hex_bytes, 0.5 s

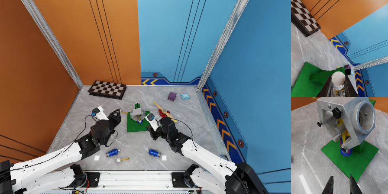R 14 668 317, -63 54 57, 68 3 73, 27. L -169 566 363, 20 20 96, 59 -81 4, 21. Camera 796, -1 77 64, 100 1 0

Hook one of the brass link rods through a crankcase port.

7787A98536CC9A040BB9D7FF8178007F17F57FAFFF
